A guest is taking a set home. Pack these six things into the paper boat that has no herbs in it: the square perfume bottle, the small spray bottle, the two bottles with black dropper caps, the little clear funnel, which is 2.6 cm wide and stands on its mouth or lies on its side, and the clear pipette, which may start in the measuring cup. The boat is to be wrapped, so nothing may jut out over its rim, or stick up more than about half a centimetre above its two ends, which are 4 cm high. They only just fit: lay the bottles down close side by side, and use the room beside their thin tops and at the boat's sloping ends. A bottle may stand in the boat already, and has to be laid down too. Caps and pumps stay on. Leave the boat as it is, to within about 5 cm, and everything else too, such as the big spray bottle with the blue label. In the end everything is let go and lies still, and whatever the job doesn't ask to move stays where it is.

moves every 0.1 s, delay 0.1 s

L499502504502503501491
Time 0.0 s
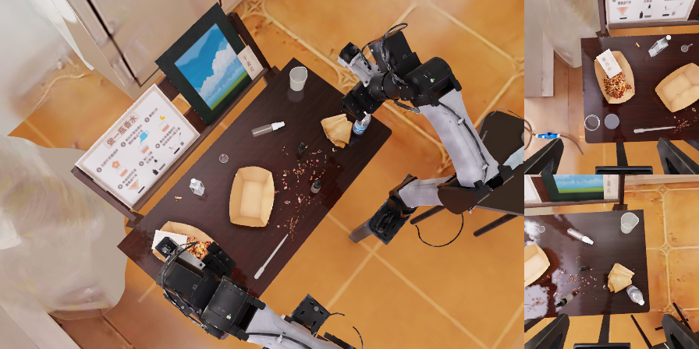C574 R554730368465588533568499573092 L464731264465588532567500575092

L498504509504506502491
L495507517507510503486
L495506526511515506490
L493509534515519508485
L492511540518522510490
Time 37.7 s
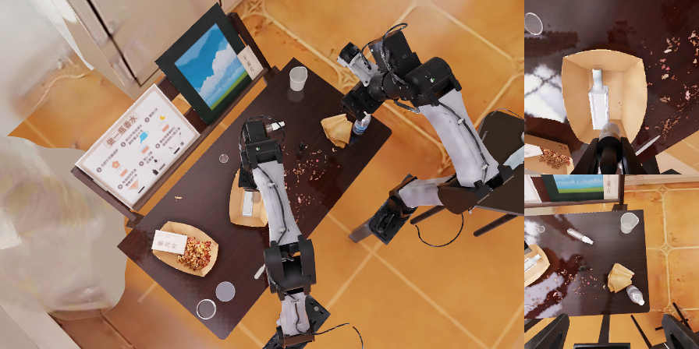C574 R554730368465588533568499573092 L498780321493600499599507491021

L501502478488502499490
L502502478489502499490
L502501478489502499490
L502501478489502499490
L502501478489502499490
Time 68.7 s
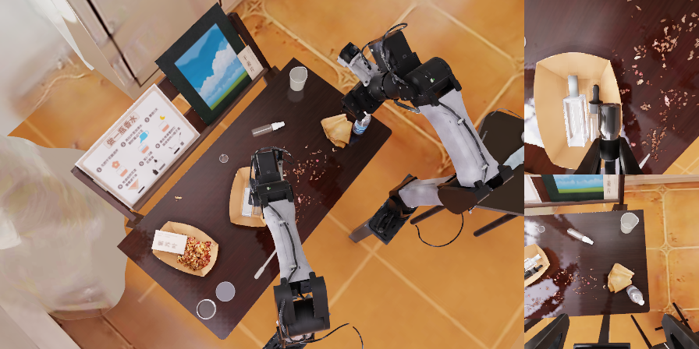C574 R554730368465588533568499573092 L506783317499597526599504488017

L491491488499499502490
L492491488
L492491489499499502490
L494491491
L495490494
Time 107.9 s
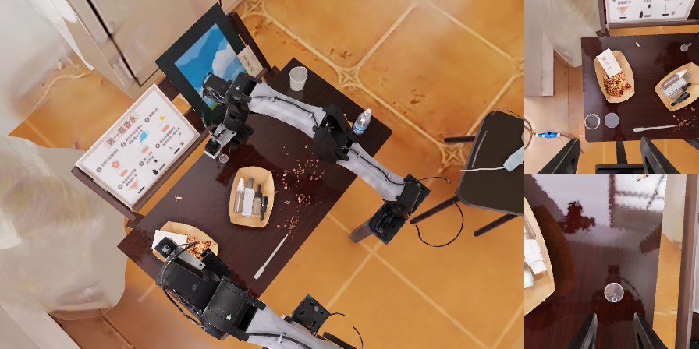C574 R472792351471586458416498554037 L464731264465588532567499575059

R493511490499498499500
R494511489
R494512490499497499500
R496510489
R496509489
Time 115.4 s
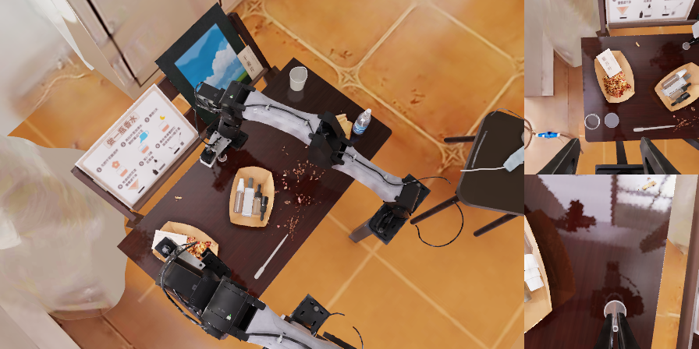C574 R469791346473588462413495550005 L464731264465588532567499575059

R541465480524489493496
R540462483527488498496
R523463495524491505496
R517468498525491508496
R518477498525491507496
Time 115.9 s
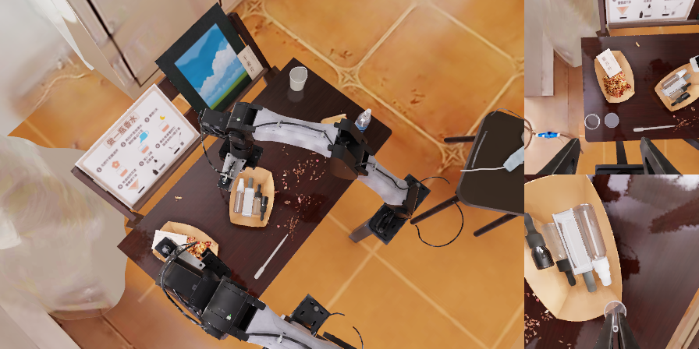C574 R484784334490597479407498536005 L464731264465588532567499575059

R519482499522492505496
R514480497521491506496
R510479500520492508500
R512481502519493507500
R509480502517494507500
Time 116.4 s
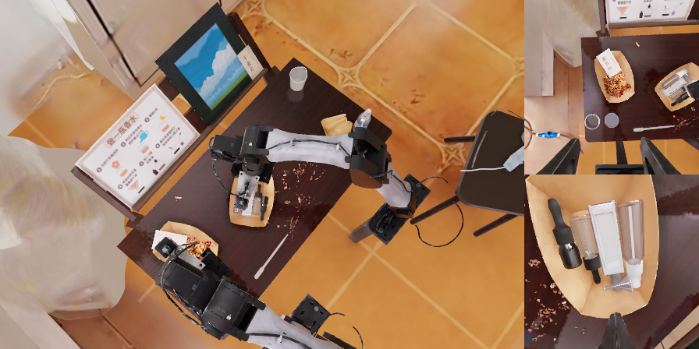C574 R493786328495600499403495525000 L464731264465588532567499575059

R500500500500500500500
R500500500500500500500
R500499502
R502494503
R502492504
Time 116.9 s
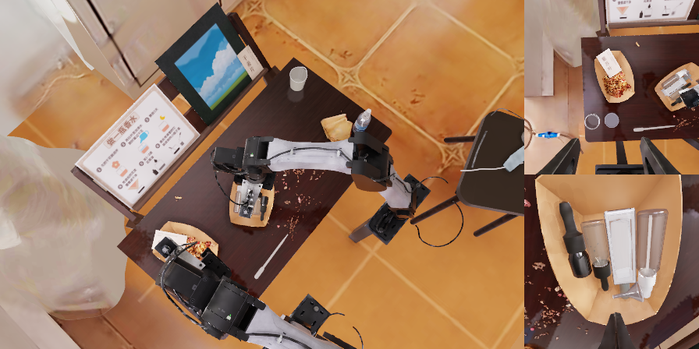C574 R495788326497600503402496521000 L464731264465588532567499575059

R502492504
R502492505500507502514
R502492506500512502507
R502492507500520503507
R502492508500525503500
R501493508500528503507
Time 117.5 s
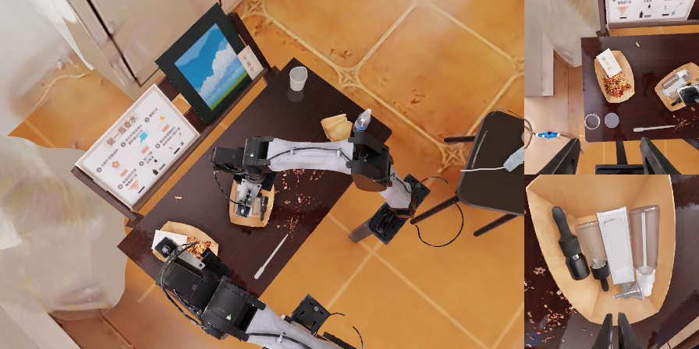C574 R495788326497600503405496531008 L464731264465588532567499575059

R501493509500529503500
R501494510499531503506
R501495511499531503500
R501496512499532502500
R501497511499532502500
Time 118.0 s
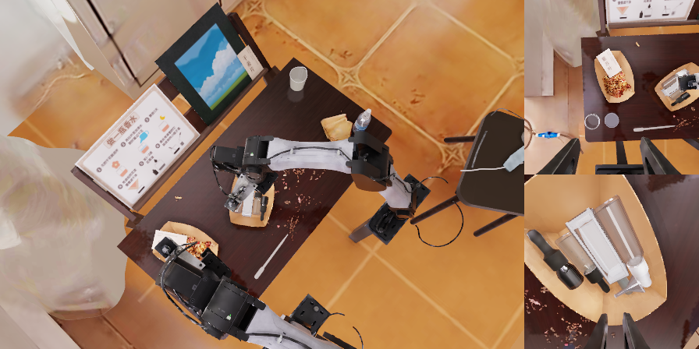C574 R495788327496600503420495560017 L464731264465588532567499575059

R500498510500532502500
R500496509500532502500
R499497510500532502500
R499497510500532502500
R499497511500532502500
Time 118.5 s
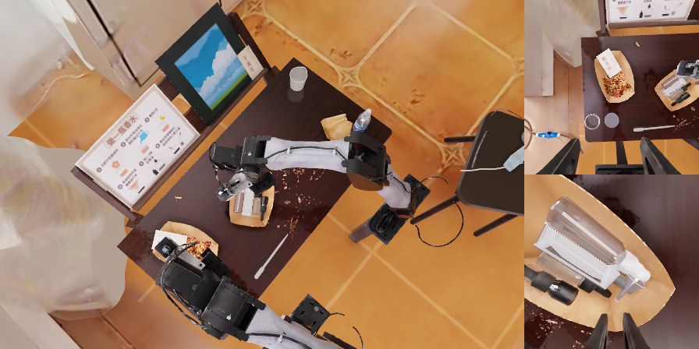C574 R495791328499600503447497585017 L464731264465588532567499575059

R498497511500532502500
R497496510501530503500
R497496509501527502500
R497495508501523502500
R497495509501519502500
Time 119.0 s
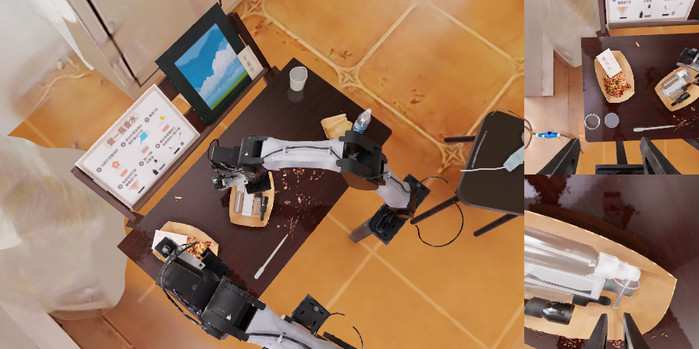C574 R495794329502600503477497597017 L464731264465588532567499575059

R498493509501513503500
R498491508501509503500
R498490508501506503500
R498490508501504503500
R498490508501503503500
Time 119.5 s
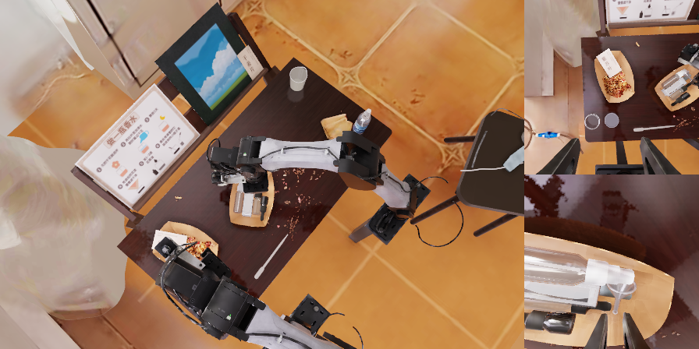C574 R495795329502600503489497599017 L464731264465588532567499575059

R498490508501502503500
R498490509501502503500
R498490508501502503500
R498490508501502503500
R498490509501502503500
R498490509501502503500
R498490508501502503500
R498490508501502503500
R498490508501502503500
R498490508501502503500
R498490508501502503500
R498490508501502503500
R498490506501502503500
R498490503501501503500
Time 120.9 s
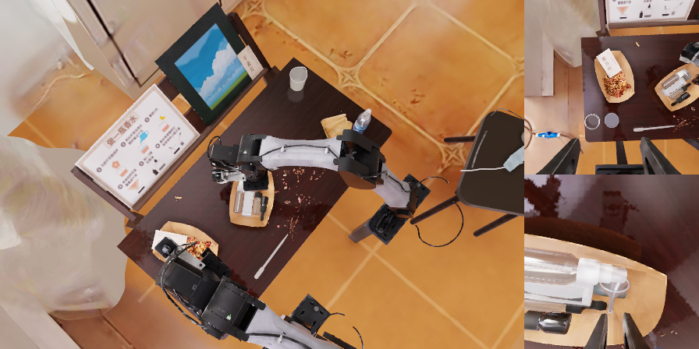C574 R496795331503600503491497600017 L464731264465588532567499575059

R497490502501500503500
R497490501
R497490501
R497490501
R497490501
R497490501
R496490498501503503500
R495490495501506503500
R496491495501509503500
R498493496501511502500
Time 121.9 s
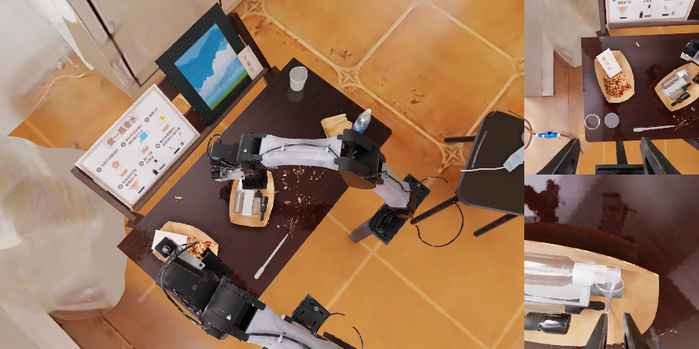C574 R495795331501600503495497600017 L464731264465588532567499575059

R499497496500508501500
R500499496500505500500
R499501496
R499504496
R499505496500500499500
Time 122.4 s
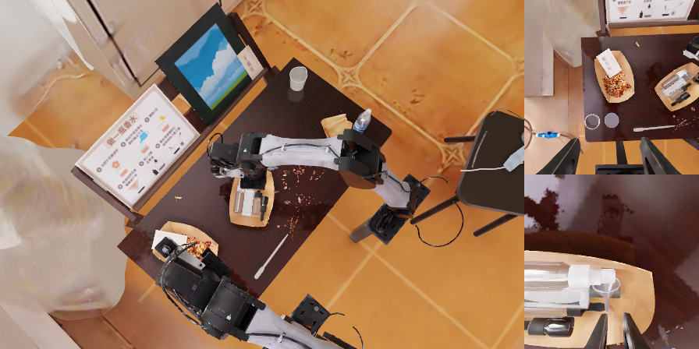C574 R495794332501600503504497600017 L464731264465588532567499575059

R499506496
R499507495
R499507495
R499507495
R499507495
R499507495
R499507496
R500507497
R500507499
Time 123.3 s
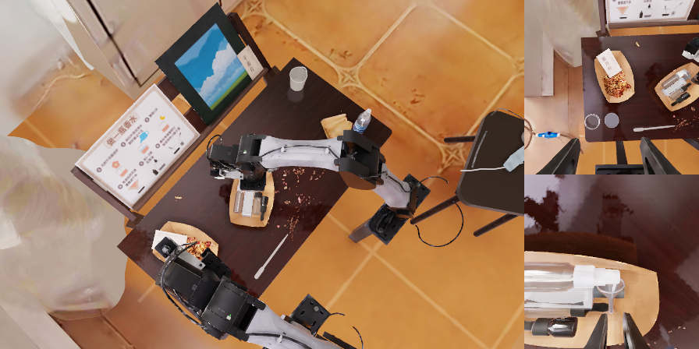C574 R494794330501600503504497600017 L464731264465588532567499575059

R500507500
R501506500
R501506500
R501506500
R501506500
R501506500
R501506500
R501506500
R501505500
R502504500
R502503500
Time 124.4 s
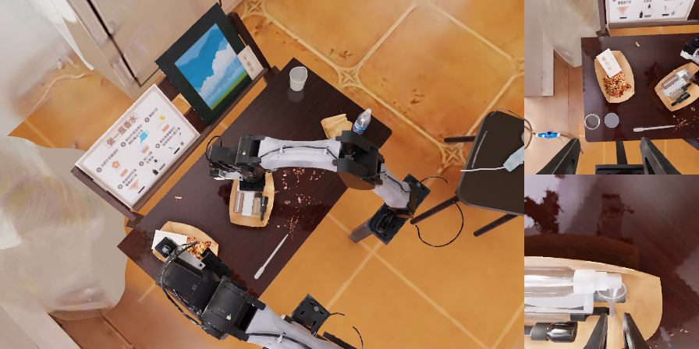C574 R494796330501600503504497600017 L464731264465588532567499575059

R502502500
R502502500
R502502500
R502502500
R502502500
R502502500
R502502500
R502502500
R502502500500500498500
R502503499
R502502499
R501500499
hold
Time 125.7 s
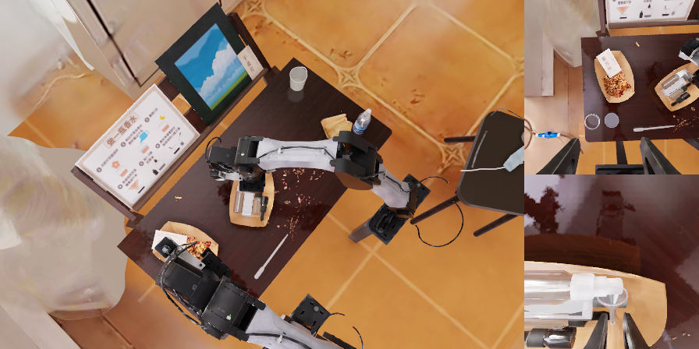C574 R494797330502600503504497600017 L464731264465588532567499575059

hold
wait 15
R499500500
R498502500500499500500
R498502500
R498502500
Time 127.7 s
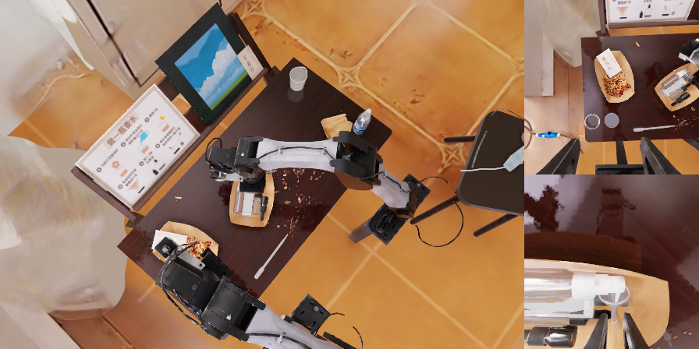C574 R494797330503600503504497600017 L464731264465588532567499575059

R499502500
R499502500
R499501500500499500484
R499500500500499500484
R500498500500499500495
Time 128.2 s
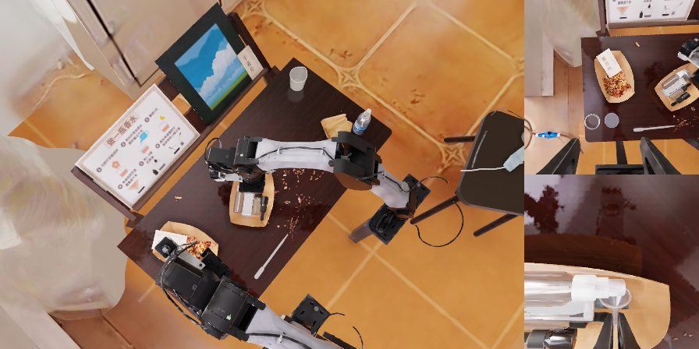C574 R494798330503600503504497600005 L464731264465588532567499575059

R500498500
R500498500
R500497500
R500497500
R500498500
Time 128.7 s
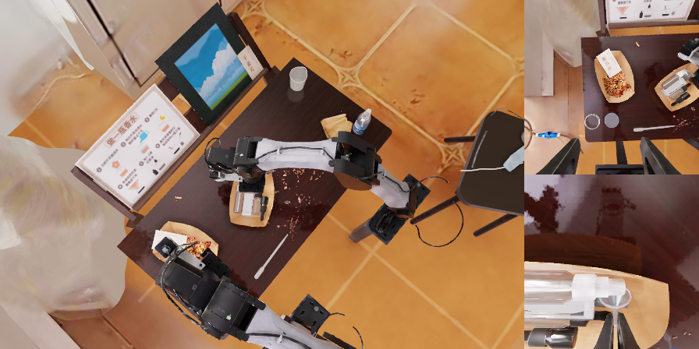C574 R494797330503600503504497600005 L464731264465588532567499575059

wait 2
R501493501500500502496
R501487501500500504496
R503482501501502505496
R505476501501504506496
R507473501501510506496
R509473500501517507496
R511478499501522505496
R513484499500525504496
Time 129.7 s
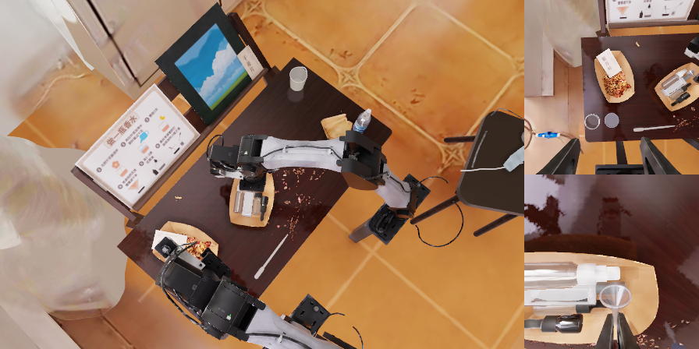C574 R495792330500600504512496599005 L464731264465588532567499575059

R511488498500527503496
R512490497500528502496
R511491497500527502496
R512492496500527502496
R512494496500524501496
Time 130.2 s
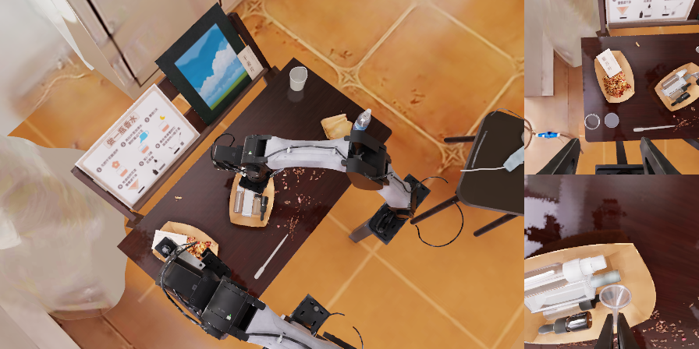C574 R498792329501600504541496591005 L464731264465588532567499575059

R511496496500522501496
R509498496500516500496
R509499496500510500496
R507498497500506500496
R507501498500504499496
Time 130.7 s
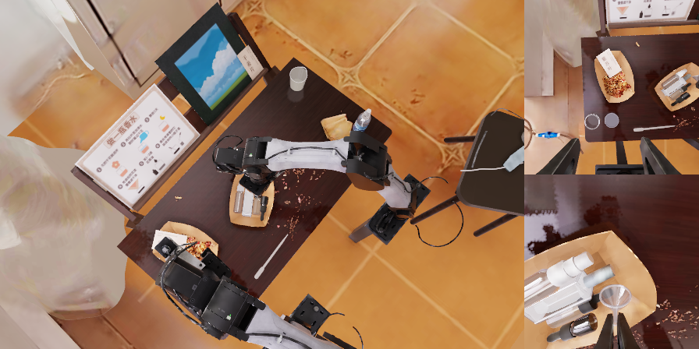C574 R500793328504600504557495582005 L464731264465588532567499575059

R507503498
R507503499
R507505499500502498496
R506506499
R505507499
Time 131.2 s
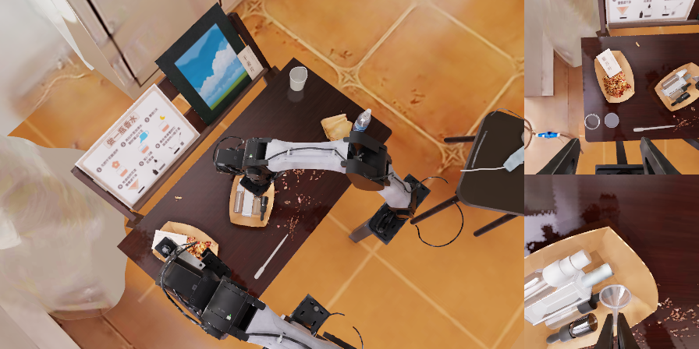C574 R501794328504600504559494581005 L464731264465588532567499575059

R505508499499501498496
R505508499
R505508499
R505507499
R505506499
R505506500
R503504500
R500502501
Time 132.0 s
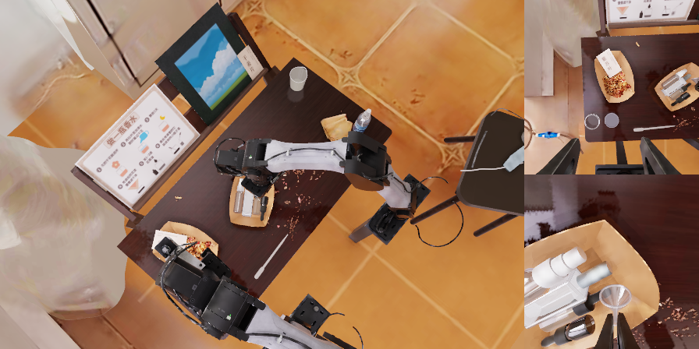C574 R502795328507600503559493581005 L464731264465588532567499575059

hold
hold
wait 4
R500504501
R500506500
R500506500
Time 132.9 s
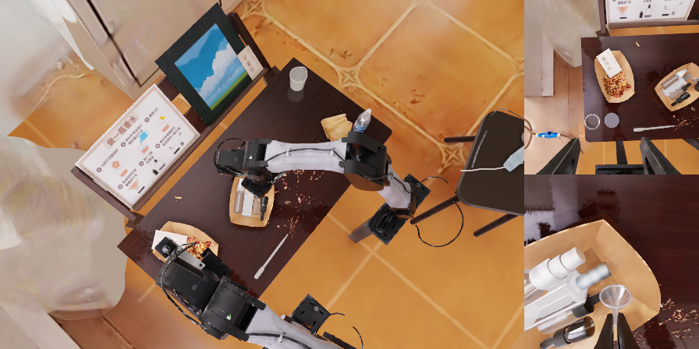C574 R502796328507600503559493581005 L464731264465588532567499575059

R499504501
R498502501
R499501501
hold
R500500501500501500496
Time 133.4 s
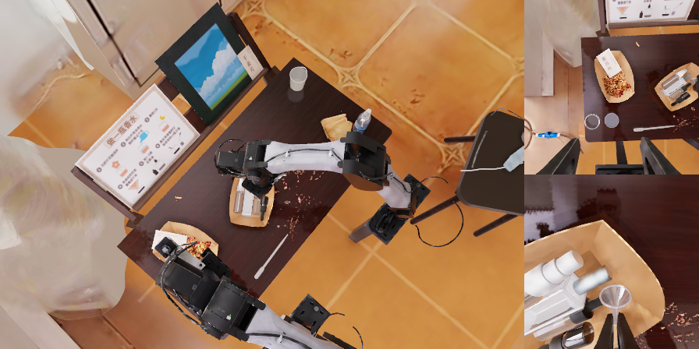C574 R502797328506600503559494580005 L464731264465588532567499575059

R500500501500501500514
R500500501500501500509
R500500501500500500506
hold
hold
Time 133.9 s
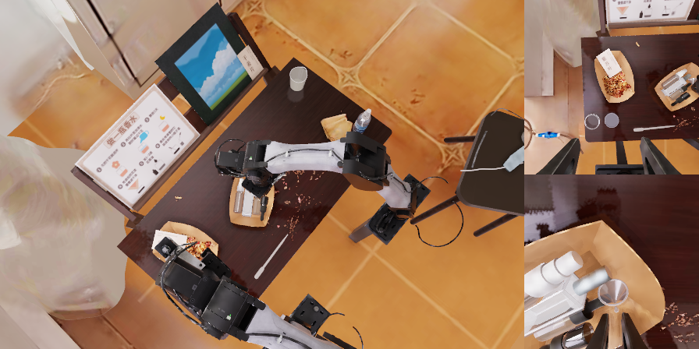C574 R502797328506600503559494580014 L464731264465588532567499575059

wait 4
R499490500501500503500
R499480498501499505500
R499473497501495507500
R498466497501491509500
R497463493501484510500
R496465488501478509500
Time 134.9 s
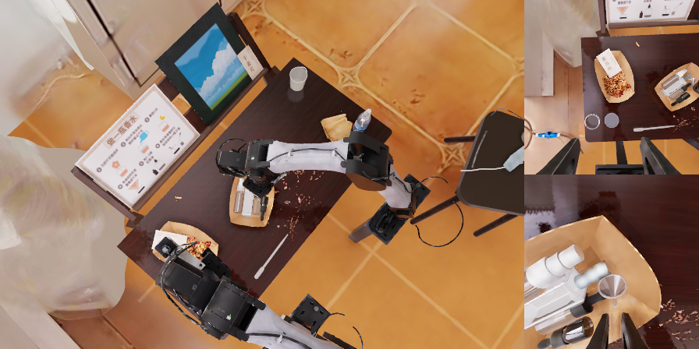C574 R502795328504600504557495582014 L464731264465588532567499575059

R497471480501473508505
R497475473501471507505
R497477467501470507509
R495475465501470508506
R494476462501470508509
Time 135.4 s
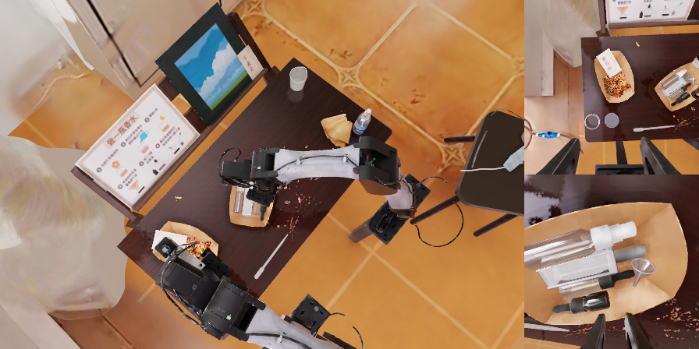C574 R502790320499600504532496595022 L464731264465588532567499575059

R493476459500471509507
R493477457500471509510
R494478456500471509507
R494478454500471509500
R493478453499472509500
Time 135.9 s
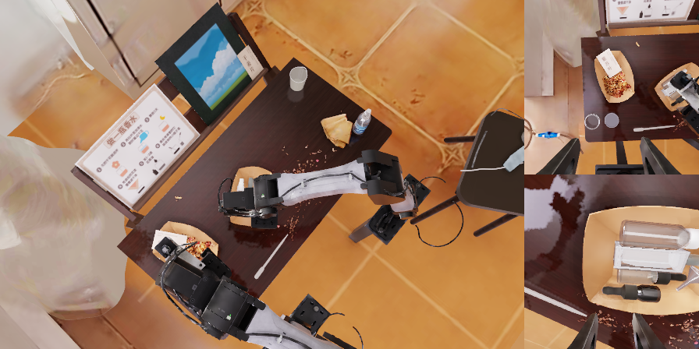C574 R501788303495600503498497600036 L464731264465588532567499575059

R492478454499472509500
R490478455498472510500
R488478455498472510500
R485478455497472511500
R485480456497472510500
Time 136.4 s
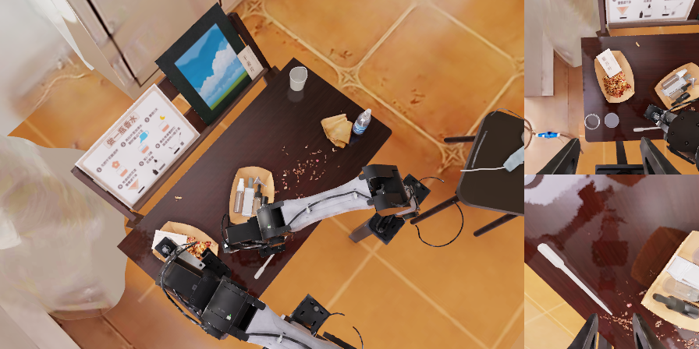C574 R501787286492600501465496594036 L464731264465588532567499575059

R486484461497474509500
R488488469498479507500
R489491474498480506500
R489491476498481506500
R489490476497482506500
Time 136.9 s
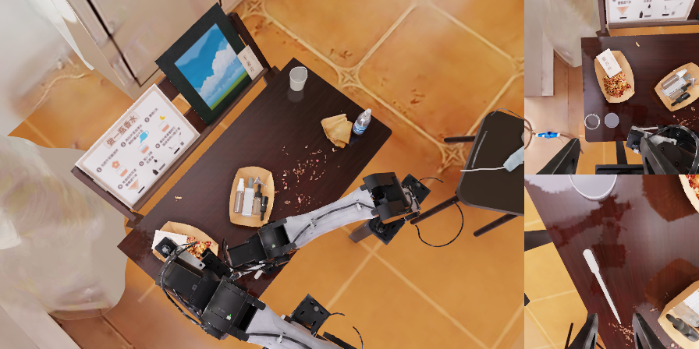C574 R500786276488599498442495582036 L464731264465588532567499575059

R489489477497484506500
R489489479497485506500
R489490480497485506500
R490491480497484506500
R490490481496487506500
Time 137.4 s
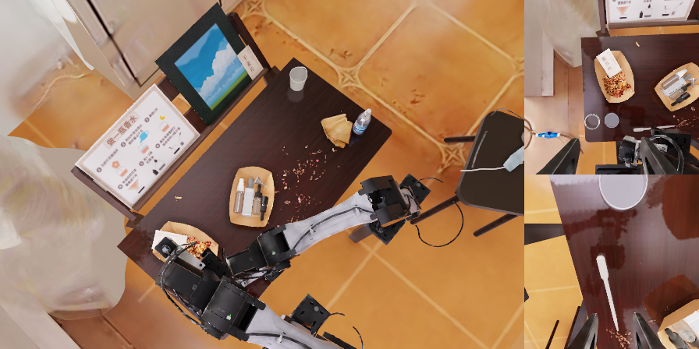C574 R500786271488599497430494572036 L464731264465588532567499575059

R490490482496487506500
R490491483496487506500
R491490484497489506500
R492491486497492505500
R493491487497494504500
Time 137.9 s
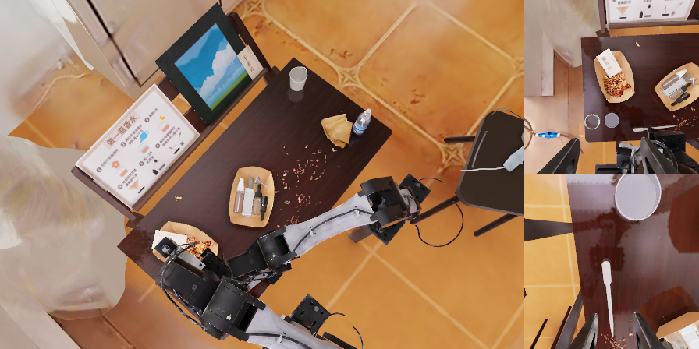C574 R499786269486599495423493564036 L464731264465588532567499575059

R493491488497495504500
R493491489497496504500
R493490489497496504500
R493490489497496504500
R493490489497496504500
R493490488497496504500
R493490489497496504500
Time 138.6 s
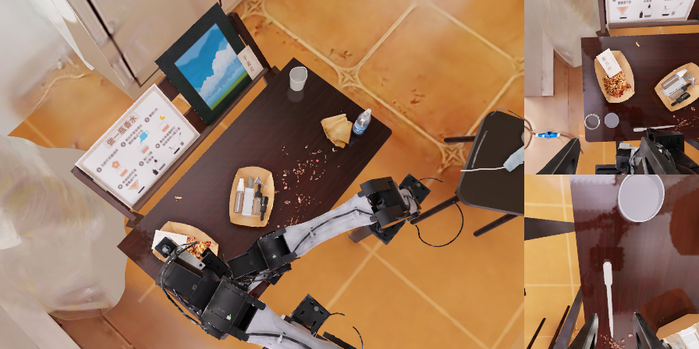C574 R499787269486599495422493563036 L464731264465588532567499575059

R493491490497497504500
R494492491497497504500
R494492491497498504500
R494492492497498503500
R495492492497498503500
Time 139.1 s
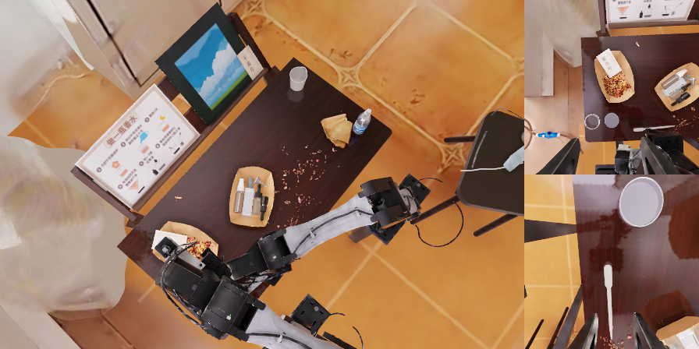C574 R499786268485599494422492562036 L464731264465588532567499575059

R495492492498498503500
R495492493498498503500
R495492493498498503500
R495492493498498503500
R495492493498498503500
R495492493498498503500
R495493493498498503500
R497495495498498502500
R498497497
R499497499
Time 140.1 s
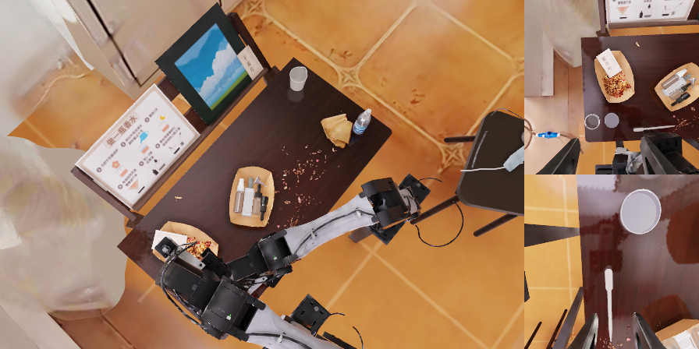C574 R498785266484598492421492561036 L464731264465588532567499575059

R498497499
R498497499
R498506498500500499500
R498515497501499497500
R499526496502499495500
R500531497503499493500
R500528497503499494500
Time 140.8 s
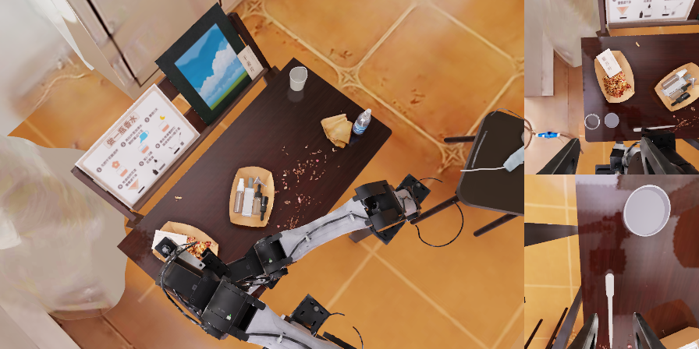C574 R497790266488599493420494560036 L464731264465588532567499575059

R499519498502499496500
R499514499501499497500
R499511499
R499511499501499498500
R500511499
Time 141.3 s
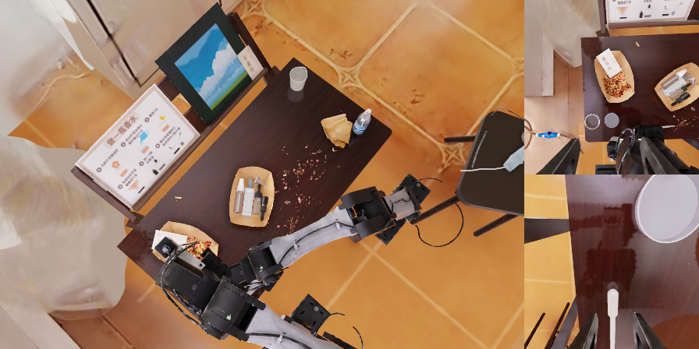C574 R497798265493600496419497559036 L464731264465588532567499575059

R501512500501500497500
R501511500501500497500
R501509500
R501507500
R501506500501500498500
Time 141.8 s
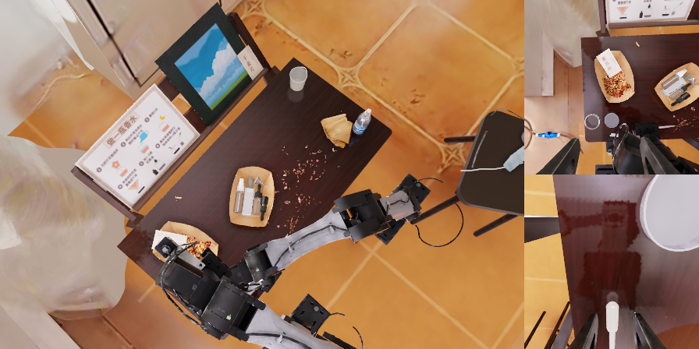C574 R497802265495600497419498559036 L464731264465588532567499575059

R501505500
R502504500
R503503501
R503501501
R503501501
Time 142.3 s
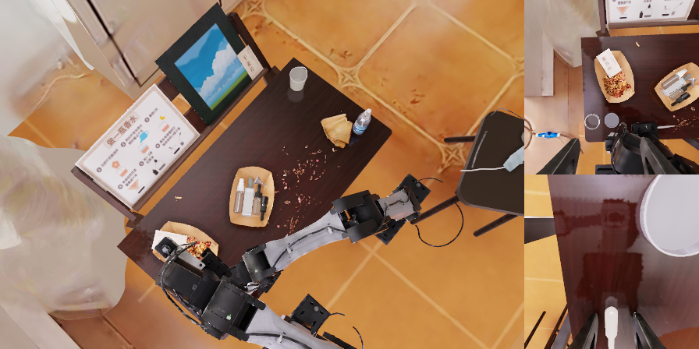C574 R496803264496600497419498559036 L464731264465588532567499575059

R503501501
R503502501
R503502501
R504502501
R504502501
R504502501
R504502501
R503502502
R503502502
R504502502
R503502502
R503502502
R503502502
R503502502
R503502502
R503501502
R503500502
R503500501
R503500501
R503500502
R503500502501500499465
R503500502501500499465
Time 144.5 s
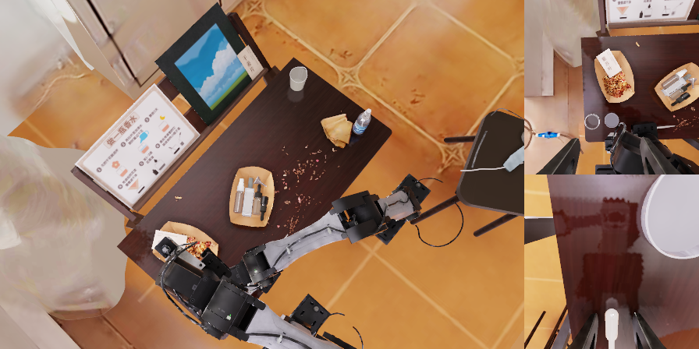C574 R496803264496600497419498559025 L464731264465588532567499575059

R503500501501500499486
R503500501
R503500502
R503500502
R503500502
R503500502
R503500502
R503500501
R503500501
R503500501
